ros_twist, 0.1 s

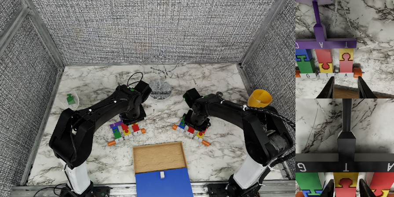R 295 -184 25, 9 -3 -100, -52 -85 -2, 39. L 303 107 81, 11 2 -99, 36 -93 2, 36. Camera -92 49 844, 57 -1 -82, -2 -100 0

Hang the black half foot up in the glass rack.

right_twist: {linear: {x: 0.000, y: 0.000, z: 0.000}, angular: {x: 0.00, y: 0.00, z: 0.00}}
right_gripper: {position: 0.040}
left_twist: {linear: {x: 0.000, y: 0.000, z: 0.000}, angular: {x: 0.00, y: 0.00, z: 0.00}}
left_gripper: {position: 0.036}
